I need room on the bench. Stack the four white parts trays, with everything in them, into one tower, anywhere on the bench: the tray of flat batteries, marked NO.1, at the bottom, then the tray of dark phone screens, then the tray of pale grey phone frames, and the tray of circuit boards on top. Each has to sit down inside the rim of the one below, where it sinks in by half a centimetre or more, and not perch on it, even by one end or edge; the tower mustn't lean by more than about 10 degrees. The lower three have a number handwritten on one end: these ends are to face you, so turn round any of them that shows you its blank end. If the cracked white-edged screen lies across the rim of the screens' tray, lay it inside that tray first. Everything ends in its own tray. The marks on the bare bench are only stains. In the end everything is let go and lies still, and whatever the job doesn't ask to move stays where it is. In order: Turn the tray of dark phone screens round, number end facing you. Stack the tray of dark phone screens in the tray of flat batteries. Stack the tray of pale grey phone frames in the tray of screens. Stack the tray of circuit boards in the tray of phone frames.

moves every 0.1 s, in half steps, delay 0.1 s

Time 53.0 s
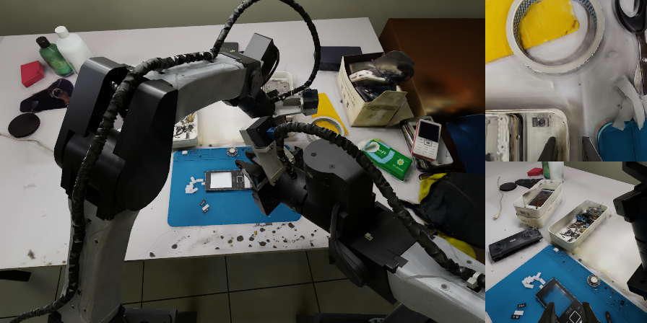C561 R495596307434538565570501571022 L521627342556583504499505400021

L501498502
hold
hold
L502500500502500500479
L502500500502500499479
L500494500500500498493
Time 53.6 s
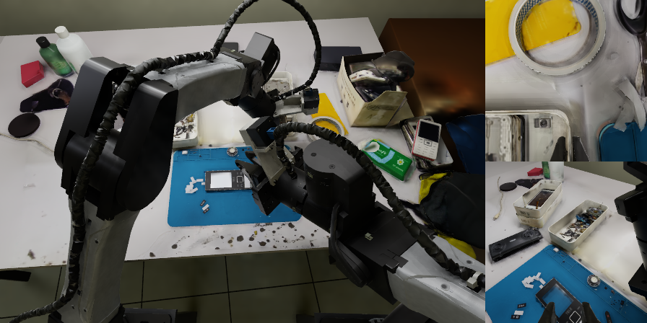C561 R495596307434538565570501571022 L521627343556583505500506400002

L499490496
L499470496
L497450495
L497418497500496502499
L497392497501492502499
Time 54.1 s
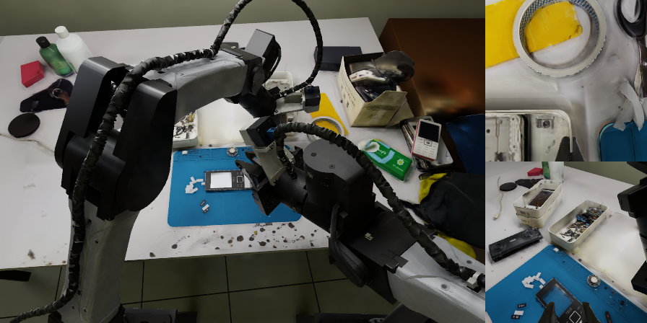C561 R495596307434538565570501571022 L521625342554584503501503400002

L481374502507488504499
L465362502512484503499
L436376499514482503499
L419394501516482504499
L415422502514484503499
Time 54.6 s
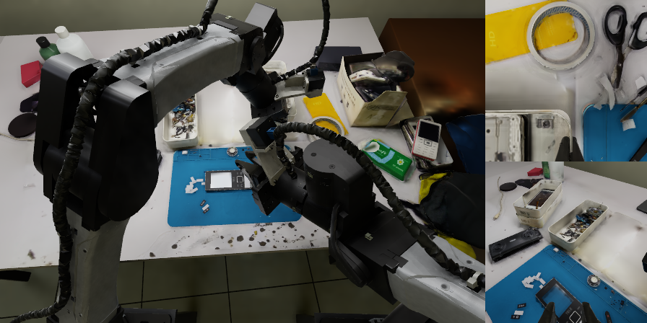C561 R495596307434538565570501571022 L517611340550586506507503400002

L401450502509484504499
L399466502509486504499
L400468498509490504499
L399458500514492503499
L403452503518494502499
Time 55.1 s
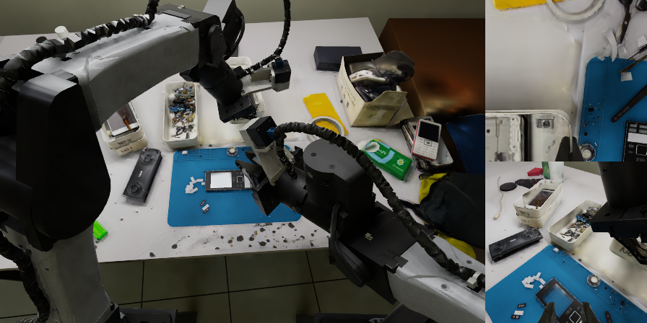C561 R495596307434538565570501571022 L499609340545589510519502402002

L403452499518494502499
L403456499518494502499
L404460497516494504499
L402464497515494506499
L402464495515494506499
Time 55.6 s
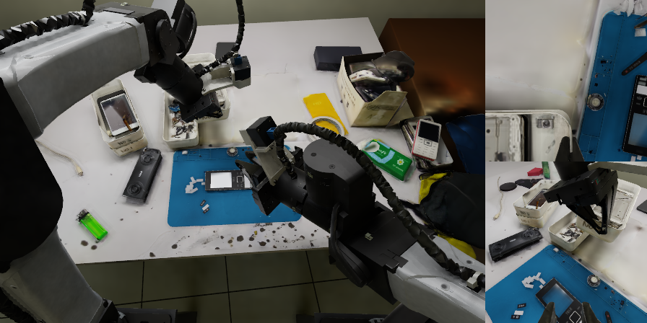C561 R495596307434538565570501571022 L481606339542589516526505404002

L401466492515494506499
L403466491515496506499
L403466491513496505499
L403468491513496507499
L404470489513496507499
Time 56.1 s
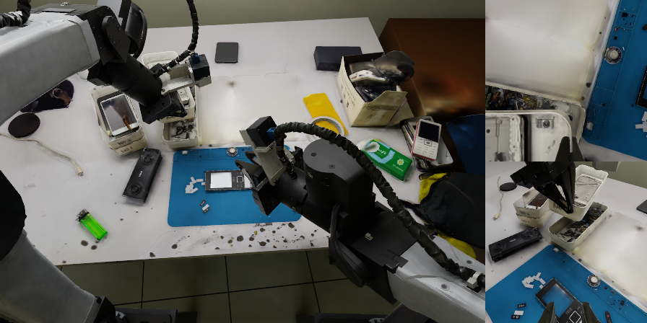C561 R495596307434538565570501571022 L460605339537590521534508406002

L405470485513496507499
L405470485513496507499
L407470485513496507499
L411476484511496507499
L421482485509498506499
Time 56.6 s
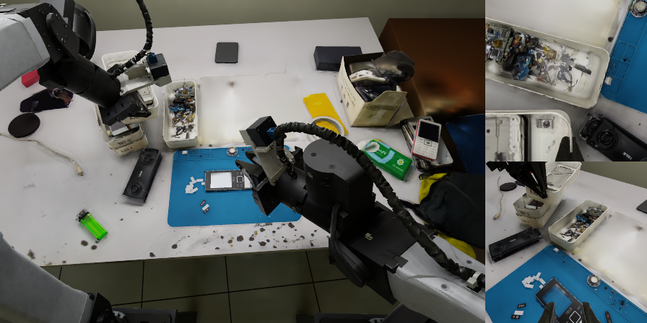C561 R495596307434538565570501571022 L442604339532591525541511409002

L436486484507500506499
L454486487507502506499
L466494490505502503499
L473500491503502503499
L475504492
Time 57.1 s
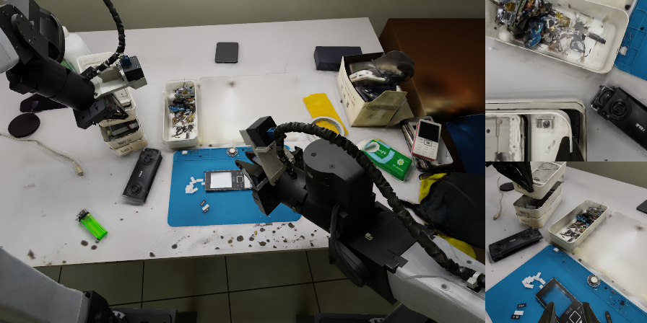C561 R495596307434538565570501571022 L433604338530591527543512411002

L478508490500502500499
L480512491
L486518490496502499499
L490518491
L494518492499502498499
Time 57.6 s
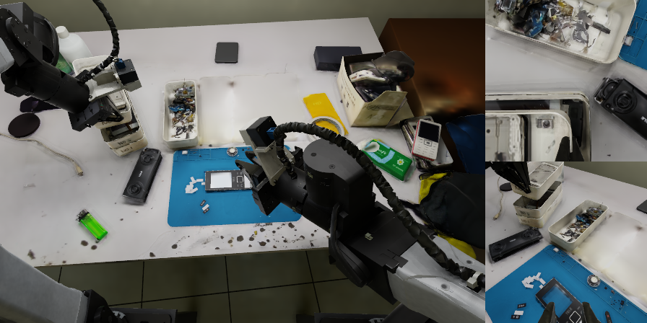C561 R495596307434538565570501571022 L430606337530592526544511411002

L493512494
L493508494
L493502496
L493500496
L493500496
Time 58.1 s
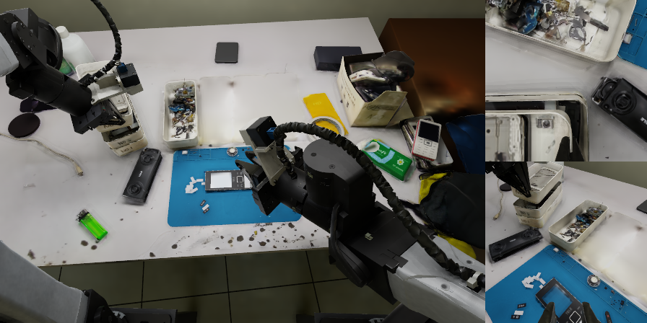C561 R495596307434538565570501571022 L430608337530592524544509410002

L493500496
L495498497
L500494498
L504492501
L504492501
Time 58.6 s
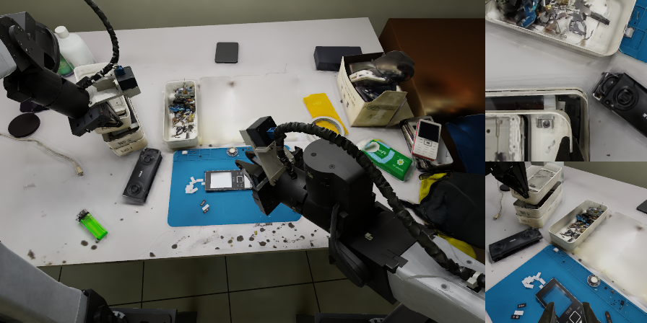C561 R495596307434538565570501571022 L429609336530592524543509410002

L504492501
L502492499
L502492499
L502492500
L500492500
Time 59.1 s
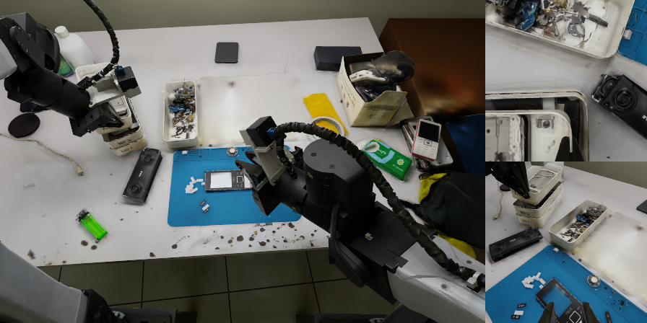C561 R495596307434538565570501571022 L429609336531592524543509410002

L500492500
L500492500
L500496500
hold
hold
hold
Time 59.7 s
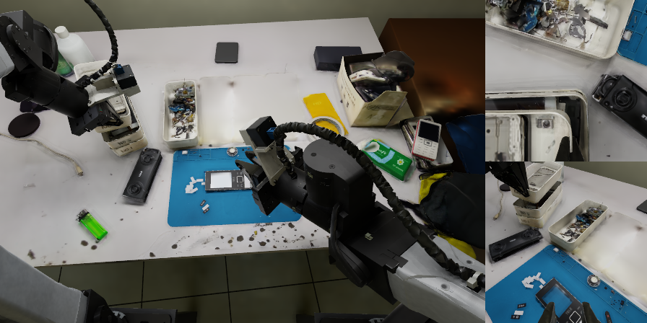C561 R495596307434538565570501571022 L430608336531592525543510410002

L500506500
L500510500498500500499
L498514500496498499499
L498518501
L498522501
L498524501494498501499
L498526501494498501499
L496528501494498501499
L498528500492498500499
L501528496492498500499
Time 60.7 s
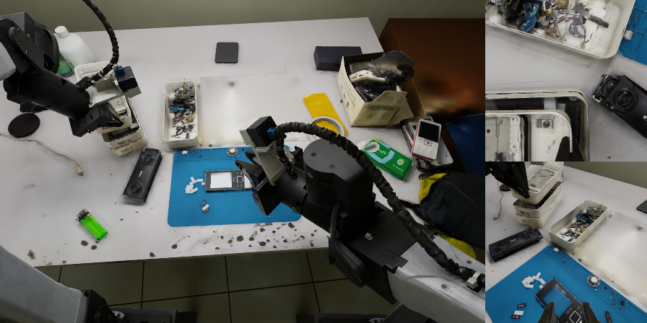C561 R495596307434538565570501571022 L429609336531592525543511410002

L503528495492498500499
L504528493492498500499
L506524493492498500499
L507520496494498501499
L508518494494498501499
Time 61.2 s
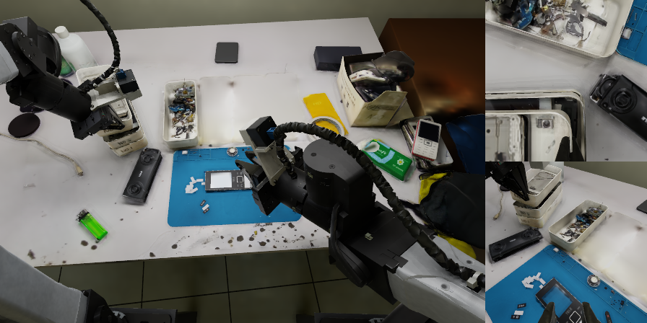C561 R495596307434538565570501571022 L430611336531592525543509410002

L508516492492498500499
L509514488492498500499
L510514486492498500499
L512514484490498500499
L514512483490498500499
